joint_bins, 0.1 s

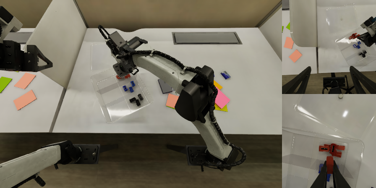R joints 46 144 136 -58 0 9, 405 110 77, 29 30 -91, 61 -79 -6, 12. L joints 12 77 97 -84 7 12, 275 348 296, 46 -2 -89, -3 -100 1, 94. Camera 57 5 554, 41 1 -91, 1 -100 -1

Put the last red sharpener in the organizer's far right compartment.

128 130 129 127 128 128 1 128 128 128 128 128 128 255
